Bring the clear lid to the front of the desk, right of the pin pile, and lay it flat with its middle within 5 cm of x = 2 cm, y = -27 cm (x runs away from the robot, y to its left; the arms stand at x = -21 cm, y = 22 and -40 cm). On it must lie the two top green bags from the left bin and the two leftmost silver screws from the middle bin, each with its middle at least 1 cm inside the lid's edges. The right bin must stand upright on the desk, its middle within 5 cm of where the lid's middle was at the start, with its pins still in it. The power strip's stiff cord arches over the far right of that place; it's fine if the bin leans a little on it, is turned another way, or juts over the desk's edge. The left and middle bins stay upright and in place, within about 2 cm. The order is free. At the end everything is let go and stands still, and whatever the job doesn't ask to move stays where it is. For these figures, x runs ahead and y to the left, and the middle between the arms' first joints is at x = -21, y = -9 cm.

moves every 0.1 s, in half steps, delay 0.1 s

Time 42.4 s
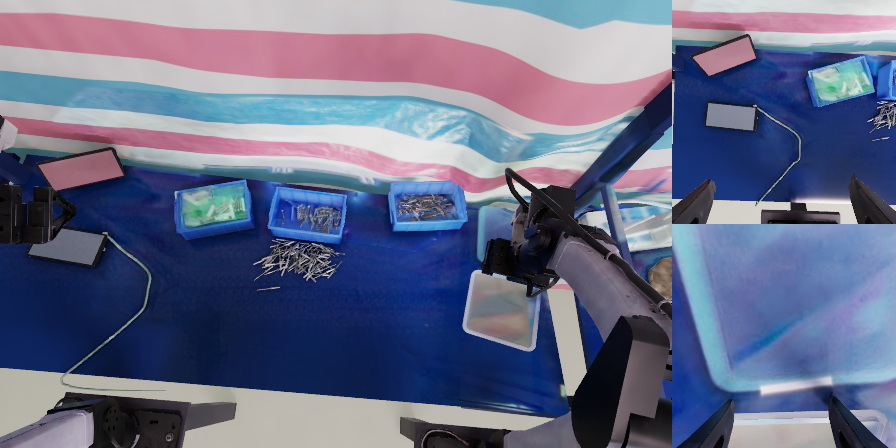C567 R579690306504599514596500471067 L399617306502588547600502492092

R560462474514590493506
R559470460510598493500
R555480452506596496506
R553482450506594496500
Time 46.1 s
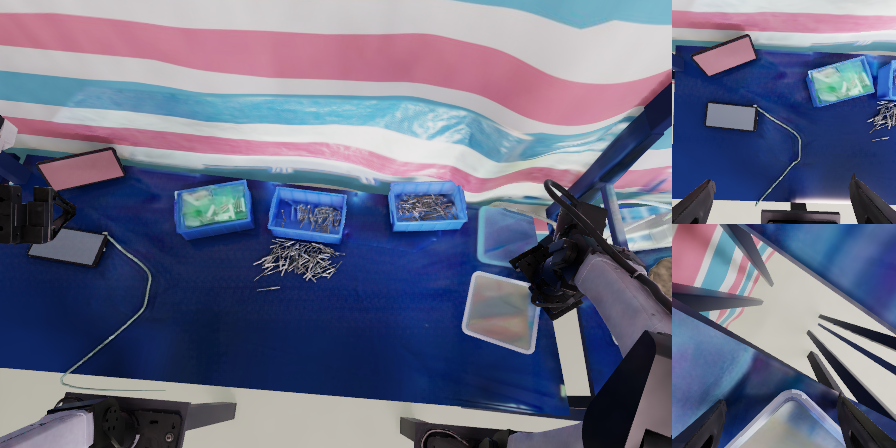C567 R594690298519598509547499412078 L399617306502588547600502492092

R458514471
R444514466494504502500
R425514465494504504500
R416512470495502508500
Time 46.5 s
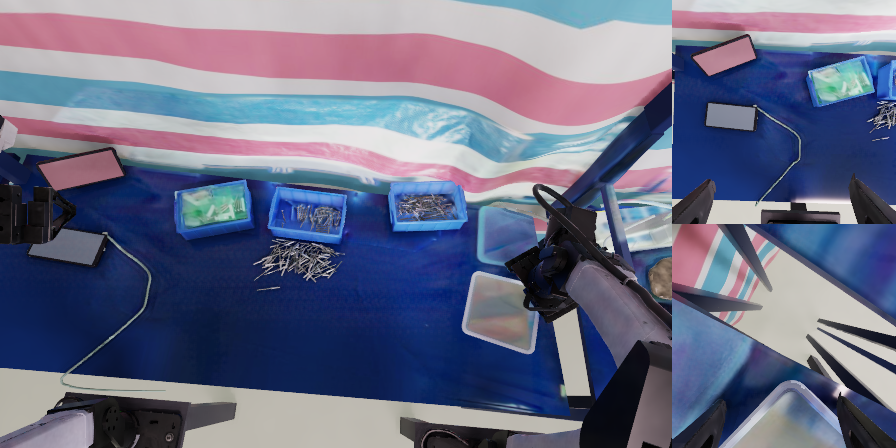C567 R591690297524597510545498411078 L399617306502588547600502492092

R410512470495500508500
R410512470495500508500
R407512466495502510500
R409512466495502510500
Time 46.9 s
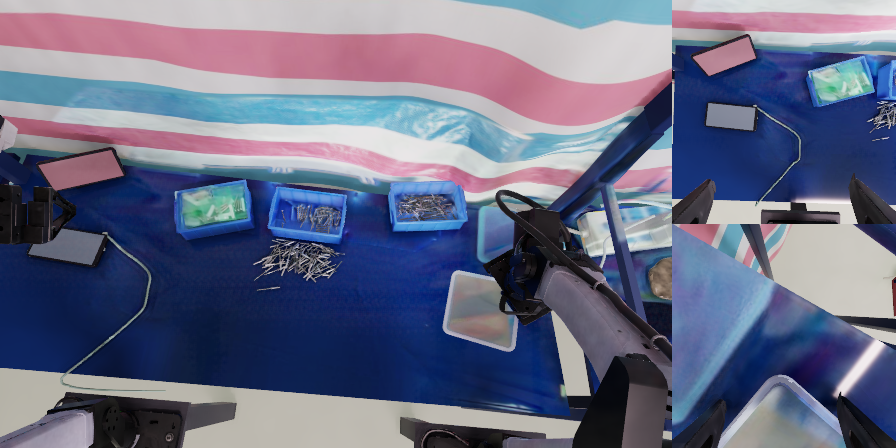C567 R581690296525596511546498411078 L399617306502588547600502492092

R411510466495502510500
R500500500500500500500
R500500500500500500500
R526500500
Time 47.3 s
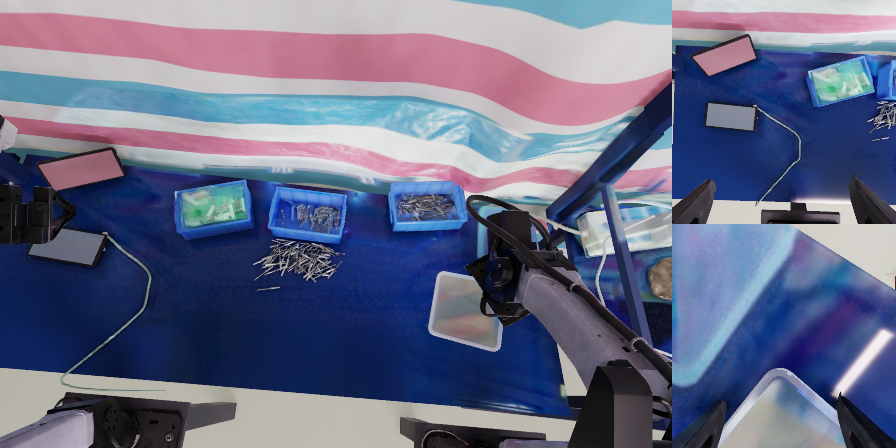C567 R574690296526596512546498411078 L399617306502588547600502492092

R522500497
R512500497
R504500498
R504500498
